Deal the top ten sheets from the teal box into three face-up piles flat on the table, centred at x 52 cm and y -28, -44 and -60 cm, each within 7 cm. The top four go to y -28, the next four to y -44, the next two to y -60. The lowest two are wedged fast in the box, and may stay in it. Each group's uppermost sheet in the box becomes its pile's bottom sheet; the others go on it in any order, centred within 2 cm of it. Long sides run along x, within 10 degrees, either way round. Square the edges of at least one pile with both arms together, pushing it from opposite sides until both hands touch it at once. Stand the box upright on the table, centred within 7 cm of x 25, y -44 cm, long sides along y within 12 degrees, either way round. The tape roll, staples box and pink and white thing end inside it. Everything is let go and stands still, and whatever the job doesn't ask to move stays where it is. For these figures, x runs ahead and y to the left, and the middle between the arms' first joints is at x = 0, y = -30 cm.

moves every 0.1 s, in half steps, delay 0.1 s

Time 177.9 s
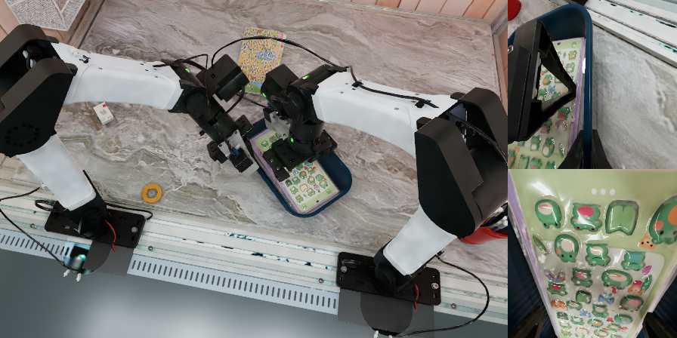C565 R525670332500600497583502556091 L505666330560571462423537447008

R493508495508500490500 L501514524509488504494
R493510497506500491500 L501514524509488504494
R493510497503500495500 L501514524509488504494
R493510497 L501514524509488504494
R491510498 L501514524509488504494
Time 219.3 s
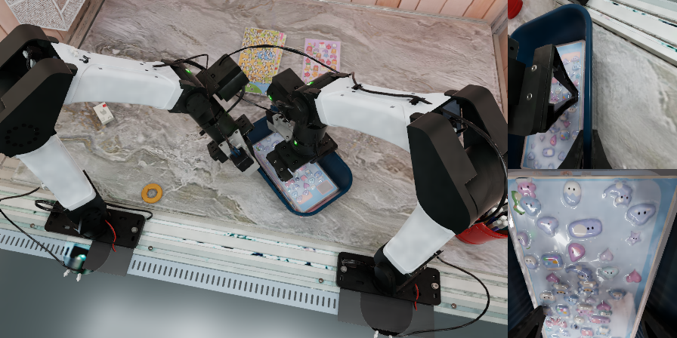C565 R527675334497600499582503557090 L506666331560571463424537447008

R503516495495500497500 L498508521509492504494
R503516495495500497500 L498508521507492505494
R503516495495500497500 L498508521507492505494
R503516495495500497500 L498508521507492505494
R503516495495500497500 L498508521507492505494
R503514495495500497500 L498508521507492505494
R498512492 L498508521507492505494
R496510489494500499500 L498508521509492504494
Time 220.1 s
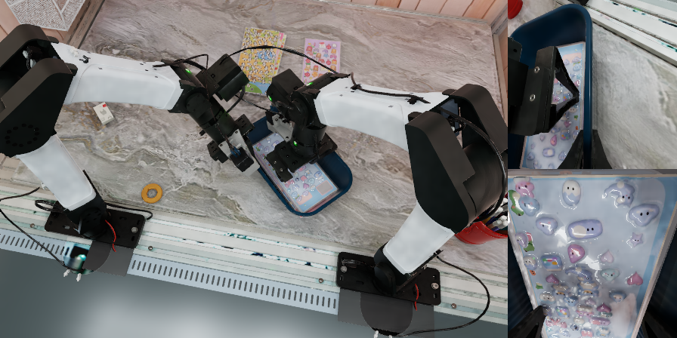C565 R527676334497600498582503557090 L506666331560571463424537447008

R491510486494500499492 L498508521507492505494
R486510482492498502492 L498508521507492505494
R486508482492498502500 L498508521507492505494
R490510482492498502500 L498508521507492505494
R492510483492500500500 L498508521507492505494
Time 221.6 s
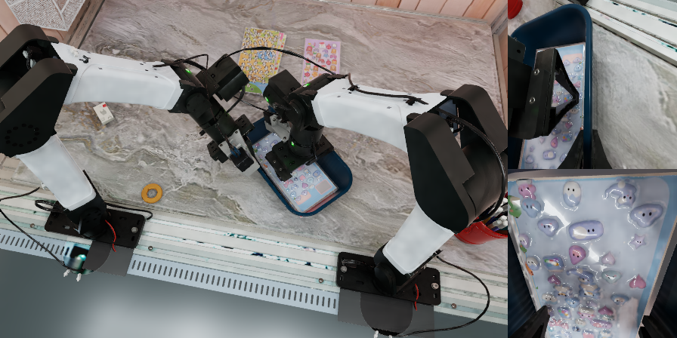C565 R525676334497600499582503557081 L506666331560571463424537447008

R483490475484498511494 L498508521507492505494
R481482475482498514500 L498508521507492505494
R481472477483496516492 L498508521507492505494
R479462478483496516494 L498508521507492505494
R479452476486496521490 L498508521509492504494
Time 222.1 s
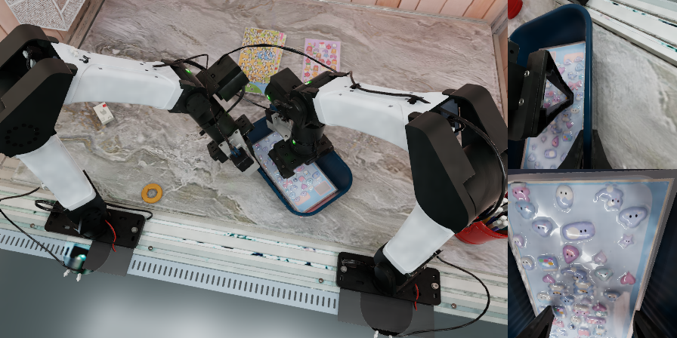C565 R526675335498600498583503556071 L506666331560571463424537447008

R479446476489498525493 L498508521509492504494
R472442473493498534488 L498508521507492505494
R465438470495498544491 L498508521507492505494
R461442467492500553487 L498508521509492504494
R456450464488500562491 L498508521507492505494
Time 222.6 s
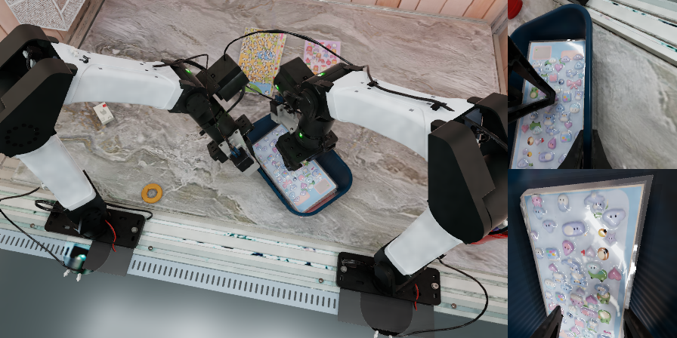C565 R527668335488599502583509554053 L506666331560571463424537447008

R454458465485500566487 L498508521507492505494
R452460463482498571491 L498508521509492504494
R450462465480498573489 L498508521509492504494
R460460486490502569493 L498508521507492505494
R471458506498506568490 L498508521507492505494
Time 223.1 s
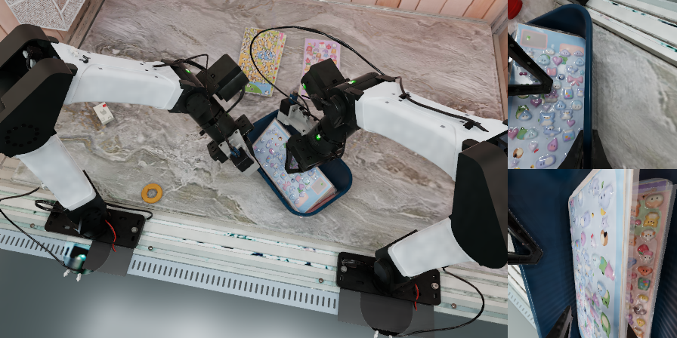C565 R523666330457590493579541546034 L505666331560571463424537447008

R476460513503508565493 L498508521507492505494
R481462516502504557489 L498508521507492505494
R483464518501498547493 L498508521509492504494
R481464516503494536500 L498508521507492505494
R482472510503494526500 L498508521507492505494
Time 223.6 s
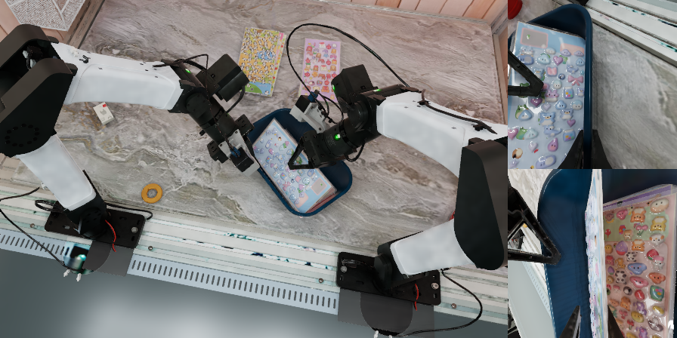C565 R523664331435575494568562538021 L505666331560571463424537447008

R485472507506494519500 L498508521507492505494
R487474509507496515500 L498508521507492505494
R491476508507496513500 L498508521507492505494
R492478510506498511500 L498508521509492504494
R493478507506498511500 L498508521509492504494
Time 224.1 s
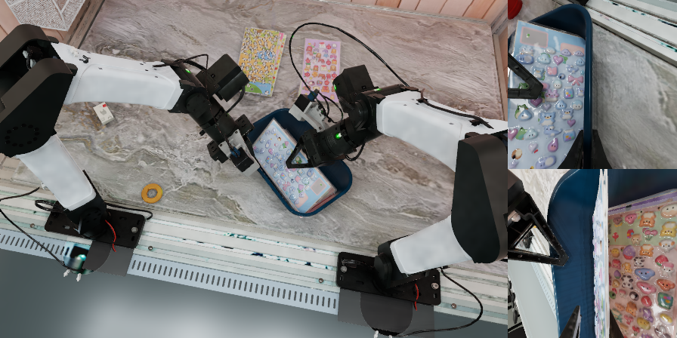C565 R521664331432573493565565539021 L505666331560571463424537447008

R493478507506498511500 L498508521507492505494
R493478507506498511500 L498508521507492505494
R493478507506498511500 L498508521507492505494
R493478507506498511500 L498508521509492504494
R493478507504498511500 L498508521507492505494
R493478506504498511500 L498508521507492505494
R495480505506498509500 L498508521507492505494
R495482505506498507500 L498508521507492505494
R495482507506498507500 L498508521507492505494
R495482507506498507500 L498508521509492504494
R495482507506498507500 L498508521509492504494
R495482505506498507500 L498508521507492505494
R495482507506498507500 L498508521507492505494
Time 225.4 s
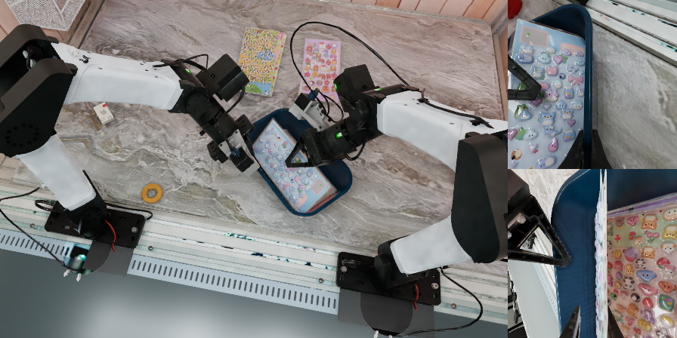C565 R521663331431572493564566539021 L505666331560571463424537447008

R495484507505498505500 L498508521509492504494
R497484507505498505500 L498508521509492504494
R497484507505498505500 L498508521507492505494
R497484507505498505500 L498508521507492505494
R497484507503500505500 L498508521507492505494
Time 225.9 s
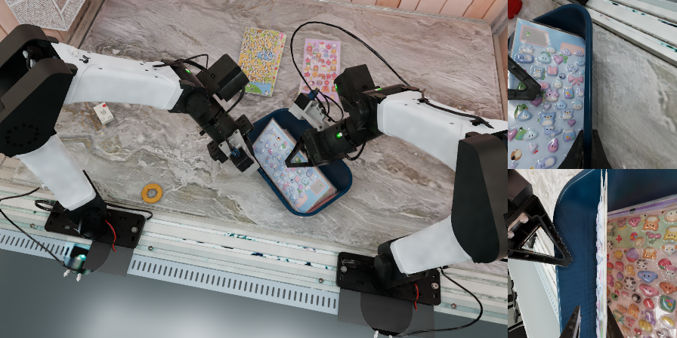C565 R521663331430571493563566540021 L505666331560571463424537447008

R500488510505500503487 L498508521507492505494
R505494513506500501487 L498508521507492505494
R507496513506498501485 L498508521509492504494
R509496514506498501492 L498508521507492505494
R504486511 L498508521507492505494
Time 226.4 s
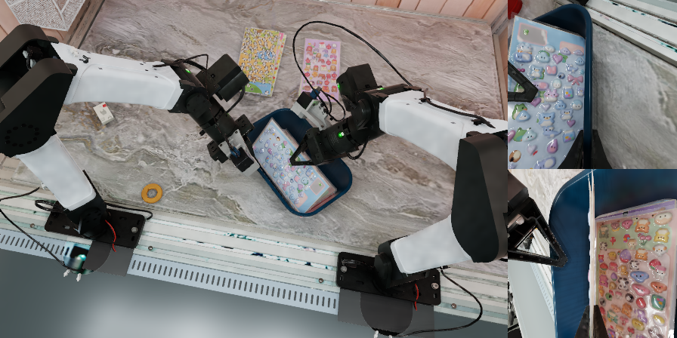C565 R523664333431572495564564541003 L505666331560571463424537447008

R504478509 L498508521509492504494
R511448514499498506500 L498508521507492505494
R516424517497498507498 L498508521507492505494
R520402518496498509498 L498508521507492505494
R522396510490498512498 L498508521507492505494
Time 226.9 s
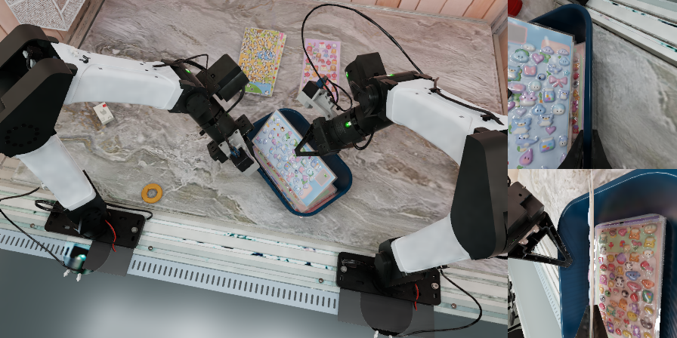C565 R525657336430571496564565542002 L505666331560571463424537447008

R527410503483496518498 L498508521509492504494
R531426500478496521498 L498508521507492505494
R521454492479494517498 L498508521507492505494
R507472482484494513498 L498508521507492505494
R495480476492494510498 L498508521509492504494
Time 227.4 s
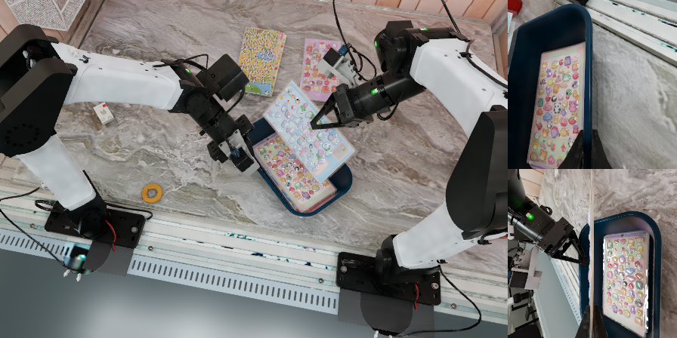C565 R531644342425565493559572538002 L505666331560571463424537447008

R492482483495496507498 L498508521507492505494
R494484489497498507498 L498508521507492505494
R494484491497498505498 L498508521507492505494
R494484493497498505498 L498508521509492504494
R494484493 L498508521507492505494
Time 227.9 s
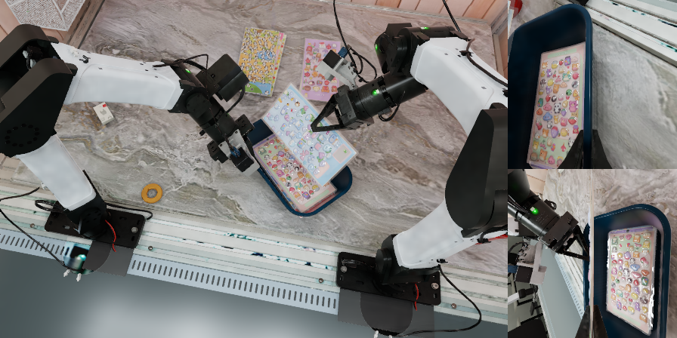C565 R531643340424565491557573538002 L505666331560571463424537447008

R494484493 L498508521507492505494
R495484495 L498508521507492505494
R495484495 L498508521507492505494
R495484495 L498508521507492505494
R495486495 L498508521509492504494
R495484495 L498508521509492504494
R495486497 L498508521507492505494
R495484497 L498508521507492505494
R495484495 L498508521509492504494
R495486495 L498508521507492505494
R495484497 L498508521507492505494
R495484497 L498508521507492505494
R495486497 L498508521509492504494
R495484497 L498508521507492505494
R495484497 L498508521507492505494
R495484497 L498508521507492505494
R495484497 L498508521509492504494
R503490526498508511498 L498508521509492504494
R513496554497518515498 L498508521507492505494
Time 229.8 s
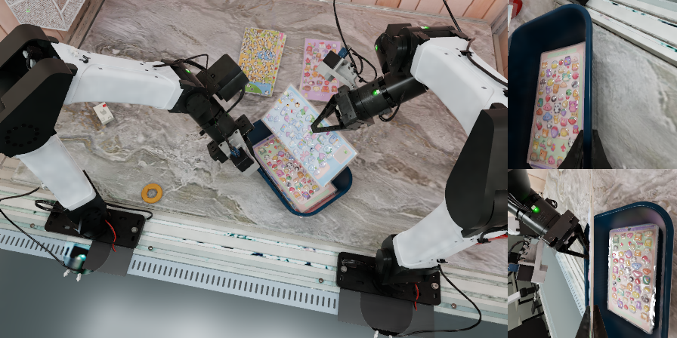C565 R531643340424564491557573537002 L505666331560571463424537447008

R522506577497526517498 L498508521507492505494
R526510588497530517498 L498508521507492505494
R523508593499532516498 L498508521507492505494
R522504596502532518498 L498508521507492505494
R523504599500532518498 L498508521507492505494
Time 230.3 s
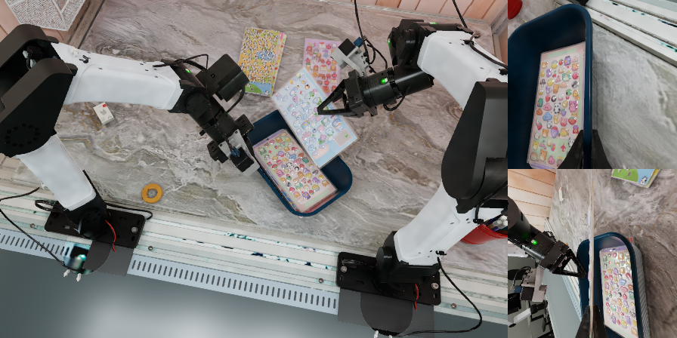C565 R536645355418557503555579525002 L505666331560571463424537447008

R525504603500532518498 L498508521507492505494
R525504603500532518498 L498508521507492505494
R527510601502532518498 L498508521507492505494
R526516599502532518498 L498508521507492505494
R526520599502532518498 L498508521507492505494
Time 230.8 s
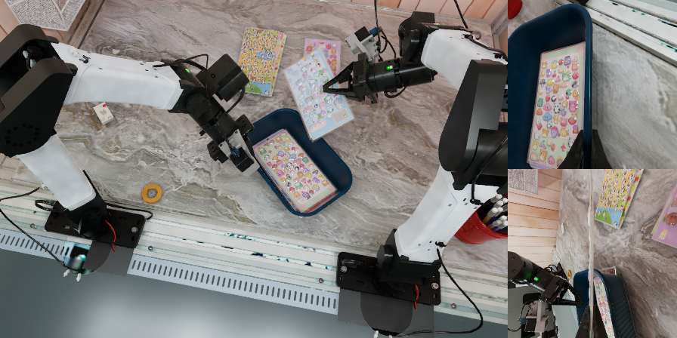C565 R540649371415549518551585512002 L505666331560571463424537447008

R528524598502532518498 L498508521507492505494
R528528598502532518498 L498508521507492505494
R528534596502532518498 L498508521507492505494
R530538594501532516498 L498508521507492505494
R530540594501532516498 L498508521507492505494
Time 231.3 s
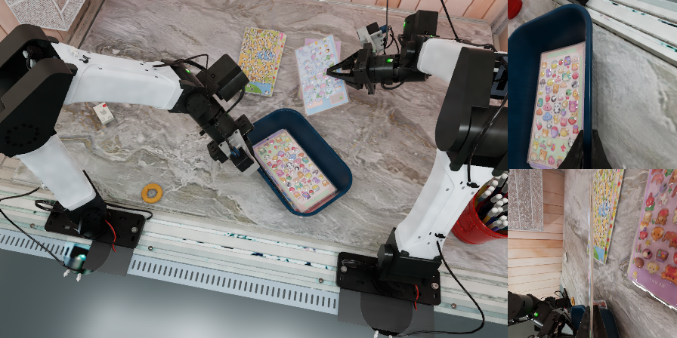C565 R545656386415542532545589502002 L505666331560571463424537447008

R532536596503532516498 L498508521507492505494
R534536595503532516498 L498508521507492505494
R536534597505532515498 L498508521507492505494
R537530601505534513498 L498508521507492505494
R531524581510526508498 L498508521507492505494
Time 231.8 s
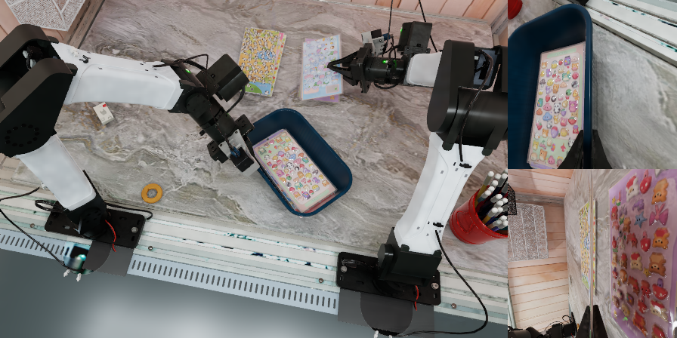C565 R549667400418536544535593490002 L505666331560571463424537447008

R524518558513520501498 L498508521507492505494
R518514539514514499498 L498508521507492505494
R516518529512510498498 L498508521507492505494
R515520523509508496498 L498508521507492505494
R514520520507508496498 L498508521507492505494
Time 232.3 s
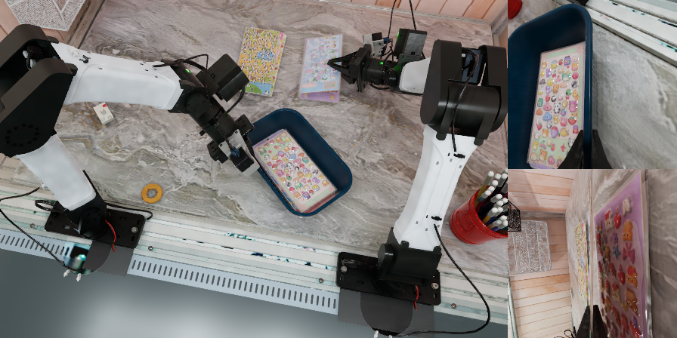C565 R550673407419532550531594489002 L505666331560571463424537447008

R514512518507508496498 L498508521507492505494
R514508518507508496498 L498508521509492504494
R513506516505508495514 L498508521509492504494
R511504514504508491507 L498508521507492505494
R511502514502508479509 L498508521507492505494
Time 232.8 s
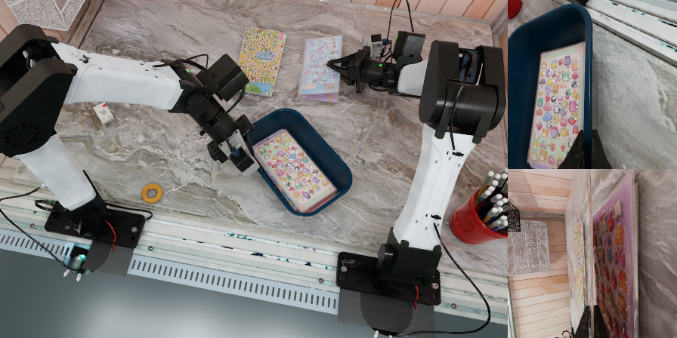C565 R550673407420532550531595490011 L505666331560571463424537447008

R511500514499508465500 L498508521507492505494
R521496512499506453506 L498508521507492505494
R533494510499504447500 L498508521509492504494
R538488504501502447500 L498508521509492504494
R541490502501502447500 L498508521507492505494
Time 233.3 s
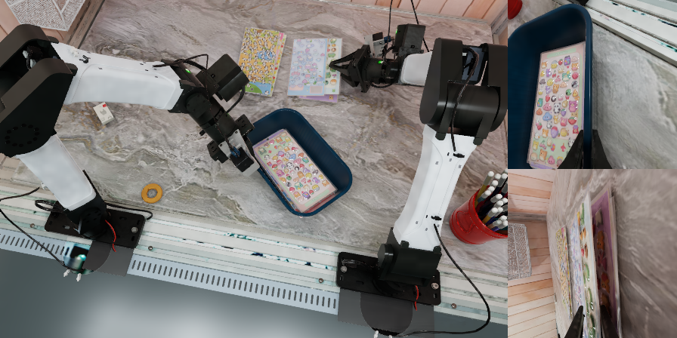C565 R554676408427547549547587485015 L505666331560571463424537447008

R542478497501502455508 L498508521507492505494
R544464497501502463508 L498508521507492505494
R543426499502502469515 L498508521507492505494
R537396501502502471511 L498508521509492504494
R518400476504492471510 L498508521507492505494
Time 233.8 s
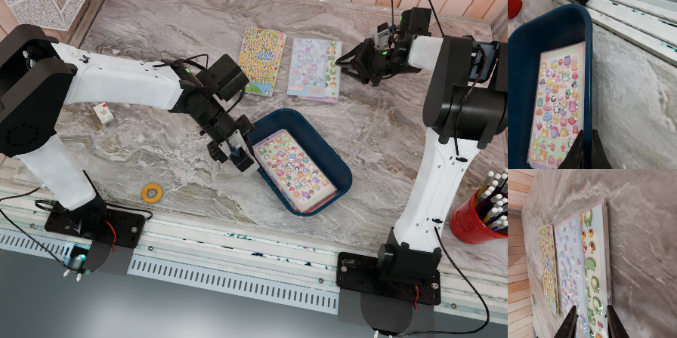C565 R558672406437563546563576484030 L505666331560571463424537447008

R500420449504482471505 L498508521507492505494
R488456433501478473500 L498508521507492505494
R480478422497472474505 L498508521507492505494
R470490414497468474505 L498508521507492505494
R469490419497470476500 L498508521507492505494
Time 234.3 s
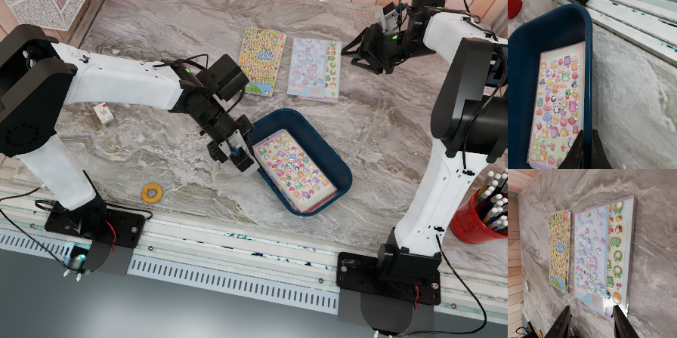C565 R557659397439570537574567494042 L505666331560571463424537447008

R469480417499468476505 L498508521507492505494
R469476417501466475505 L498508521507492505494
R474478422501468477500 L498508521507492505494
R473482418499468476505 L498508521507492505494
R472484414499466476505 L498508521507492505494
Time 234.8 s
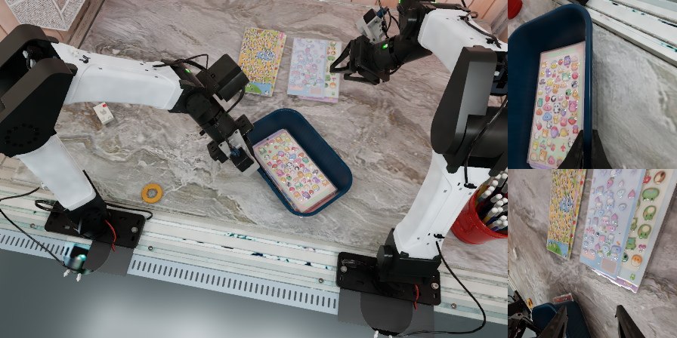C565 R549655383440576524580560510049 L505666331560571463424537447008

R475486417499468476500 L498508521507492505494
R474484415499468476505 L498508521507492505494
R474482413499466476500 L498508521507492505494
R479486419497470476500 L498508521509492504494
R478484415497468476500 L498508521507492505494
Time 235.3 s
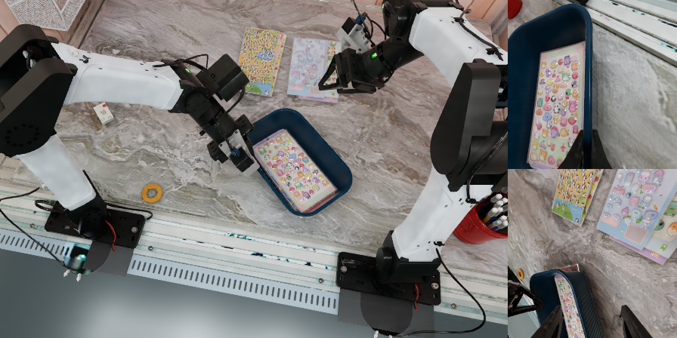C565 R541651368444582510581552527056 L505666331560571463424537447008

R478486413497466474500 L498508521507492505494
R481488416497470476500 L498508521509492504494
R480486414497468476509 L498508521507492505494
R482486412497468476509 L498508521507492505494
R485488417497470476505 L498508521507492505494
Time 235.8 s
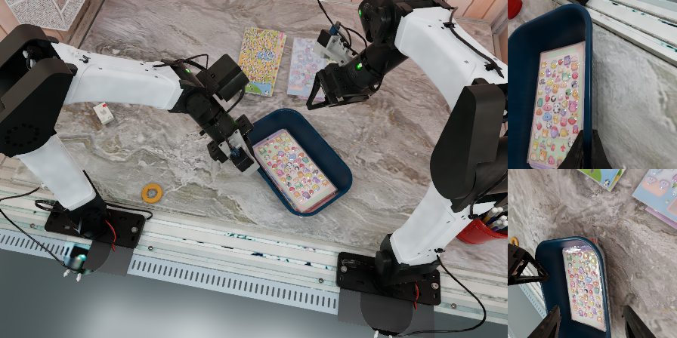C565 R534647354452588498578544544064 L505666331560571463424537447008

R486502421499476467508 L498508521507492505494
R489516429504482460508 L498508521507492505494
R498518449505490464505 L498508521507492505494
R504524462508498462510 L498508521507492505494
R507526476512504461510 L498508521507492505494
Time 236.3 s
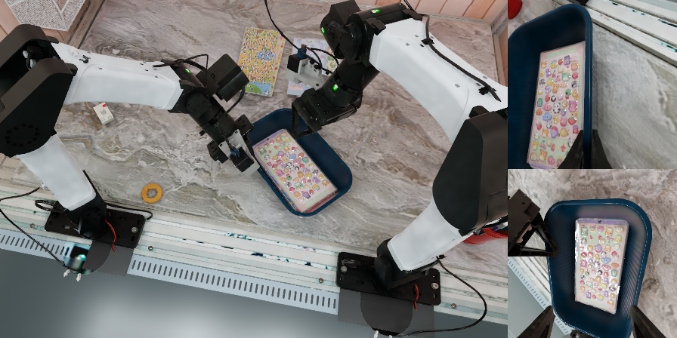C565 R528648341467594491576532557076 L505666331560571463424537447008

R508528478514508460505 L498508521507492505494
R506518489514506470500 L498508521507492505494
R510512498515510474509 L498508521509492504494
R512510500516508476509 L498508521507492505494
R510512498514508477505 L498508521507492505494
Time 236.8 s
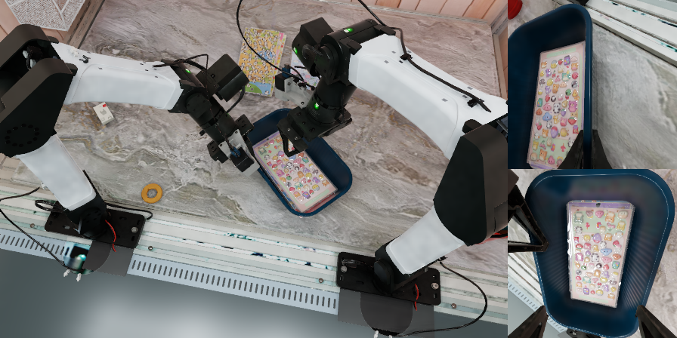C565 R527653336483598494580517558090 L505666331560571463424537447008

R507510494514506479500 L498508521509492504494
R507510496514506481500 L498508521507492505494
R507510496514506481500 L498508521507492505494
R508508498514506481500 L498508521507492505494
R509502504513506485500 L498508521507492505494
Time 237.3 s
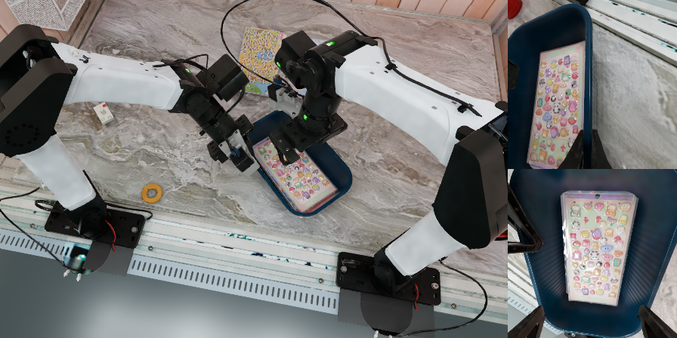C565 R526655333493600496580508559090 L505666331560571463424537447008

R512500508512506489500 L498508521507492505494
R514500509511506492500 L498508521507492505494
R512500508509506494500 L498508521507492505494
R512500508509504494500 L498508521507492505494
R511500506509504494500 L498508521509492504494
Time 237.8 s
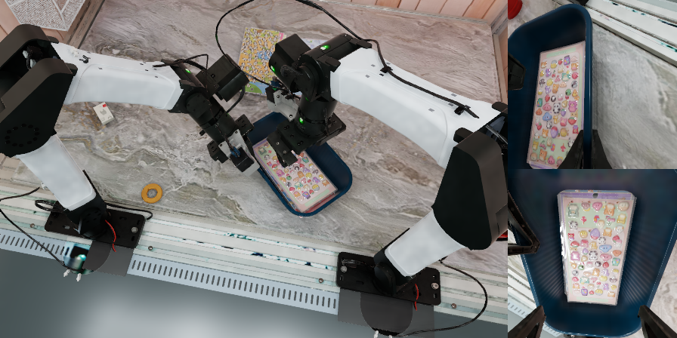C565 R526655333495600498581505558090 L505666331560571463424537447008

R511500506509504494500 L498508521507492505494
R511500506507504494500 L498508521507492505494
R511498506507504494500 L498508521507492505494
R511498506509504494500 L498508521507492505494
R509498506509504494500 L498508521507492505494
R509498506507504494500 L498508521507492505494
R509498506507504494500 L498508521507492505494
R509498506507504494500 L498508521507492505494
R509498506509504494500 L498508521507492505494
R510498508509504494500 L498508521509492504494
R509498506507502496500 L498508521507492505494
R507498505507502496500 L498508521507492505494
R507498505505502497500 L498508521507492505494
R507498503505502497500 L498508521507492505494
R507498503505502497500 L498508521507492505494
R507498503505502497500 L498508521507492505494
R507498503505502497500 L498508521507492505494
R507498503505502497500 L498508521507492505494
R507498503505502497500 L498508521507492505494
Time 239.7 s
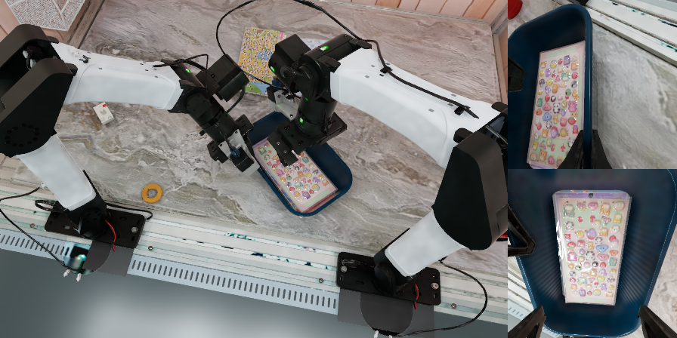C565 R527655334497600500582503558090 L505666331560571463424537447008

R505498503 L498508521509492504494
L498508521507492505494
L498508521507492505494
L498508521507492505494
L498508521507492505494
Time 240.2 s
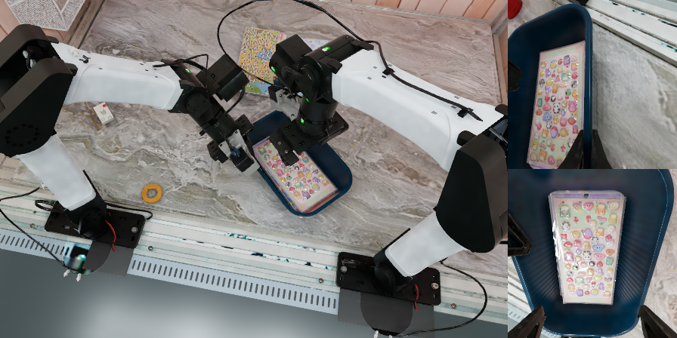C565 R527655334497600501582501557090 L505666331560571463424537447008

L498508521507492505494
L498508521507492505494
R498530498498500498500 L498508521507492505494
R498560498497500495500 L498508521507492505494
R498572498496500493500 L498508521507492505494
R495574503 L498508521507492505494
R494570509 L498508521507492505494
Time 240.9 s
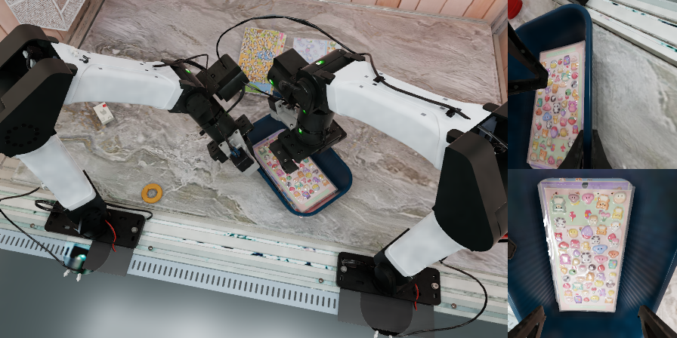C565 R528663332500600500582500558090 L505666331560571463424537447008

R494560509 L498508521509492504494
R494552511 L498508521507492505494
R494546511498500498500 L498508521507492505494
R498542509 L498508521507492505494
R499538506 L498508521507492505494
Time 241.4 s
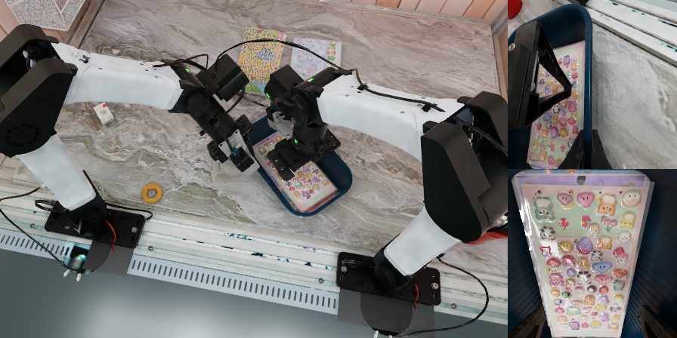C565 R527672333501600500582499557090 L505666331560571463424537447008

R500534502 L498508521509492504494
R500532502 L498508521507492505494
R500532500 L498508521507492505494
R500532500495500497500 L498508521507492505494
R502528498495500497500 L498508521507492505494
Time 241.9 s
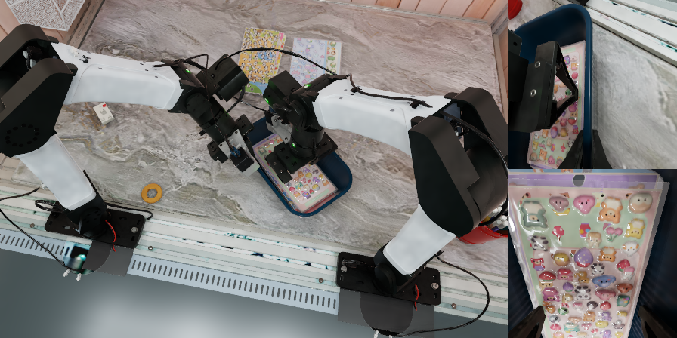C565 R527675334500600501582499557090 L505666331560571463424537447008

R502522498495500497500 L498508521507492505494
R502522498495500497500 L498508521507492505494
R502520498493500497500 L498508521507492505494
R502520498493500497500 L498508521507492505494
R502520498493500497500 L498508521507492505494
R502520498493500497500 L498508521507492505494
R502520498493500497500 L498508521507492505494
R502518498495500497500 L498508521507492505494
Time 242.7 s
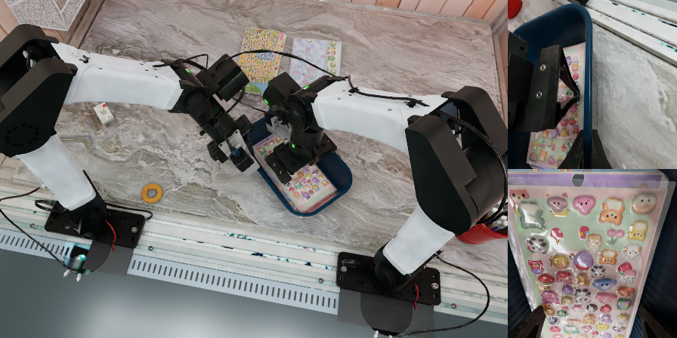C565 R527676334500600501582499557090 L505666331560571463424537447008

R502516498 L498508521507492505494
R497516495 L498508521507492505494
R492514489494500499500 L498508521507492505494
R489514488494500499500 L498508521507492505494
R485514485492500502493 L498508521507492505494
R482514483492500502493 L498508521507492505494
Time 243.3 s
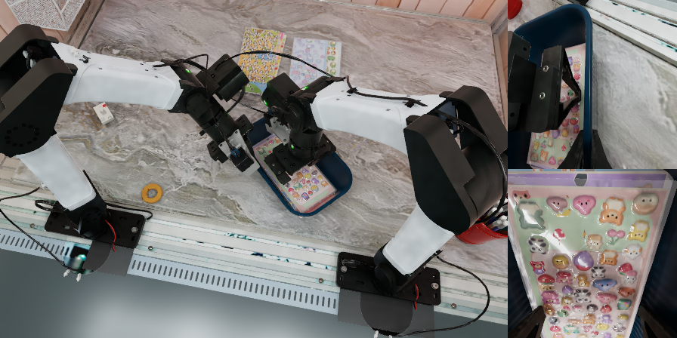C565 R526676333500600501582499557087 L505666331560571463424537447008

R482514483492500502500 L498508521507492505494
R487512486492500502500 L498508521507492505494
R491512487492500502500 L498508521507492505494
R491512487492500502500 L498508521507492505494
R491512487492500502500 L498508521507492505494
R491512487490500502500 L498508521507492505494
R491512487490500502500 L498508521507492505494
R491512487492500502500 L498508521507492505494
R491512487490500502500 L498508521507492505494
R491512487490500502500 L498508521507492505494
R491514487490500502500 L498508521507492505494
R491512487492500502500 L498508521507492505494
R491512487492500502500 L498508521507492505494
R491512487490500502500 L498508521507492505494
R491512487490500502500 L498508521507492505494
R491512487490500502500 L498508521507492505494
R491512487490500502500 L498508521507492505494
R491512487490500502500 L498508521507492505494
R493512487492500502500 L498508521507492505494
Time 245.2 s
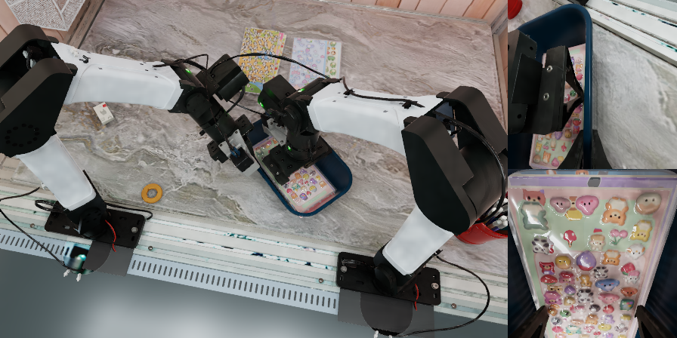C565 R525676333500600501582500558084 L505666331560571463424537447008

R493512487492500502500 L498508521507492505494
R493512487492500502500 L498508521507492505494
R489510484489500504495 L498508521507492505494
R486510482487500507495 L498508521507492505494
R484504481484500511494 L498508521507492505494
R481500479482500514500 L498508521507492505494
R481490479481500518495 L498508521507492505494
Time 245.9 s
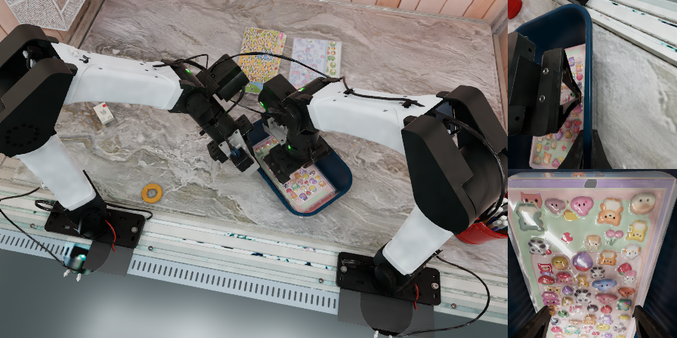C565 R525676333500600501582500557078 L505666331560571463424537447008

R479480480480498521500 L498508521507492505494
R479470480482498520493 L498508521507492505494
R479460480481496518495 L498508521507492505494
R479454480488496519491 L498508521507492505494
R479448478491496524493 L498508521507492505494
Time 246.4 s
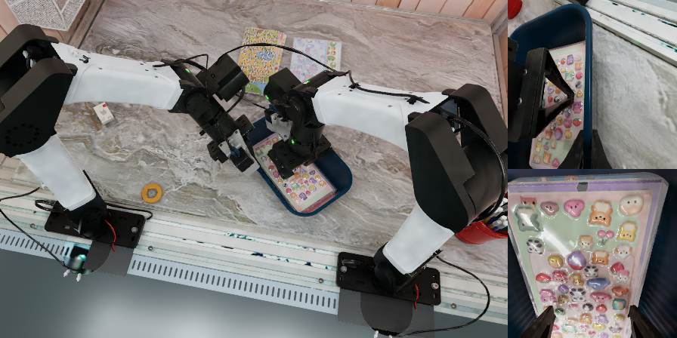C565 R526674334497600497583504555069 L505666331560571463424537447008

R475444479497498533488 L498508521509492504494
R470440475498498541491 L498508521507492505494
R464446473494498552487 L498508521507492505494
R464456475491498557491 L498508521509492504494
R475464489493502557487 L498508521507492505494
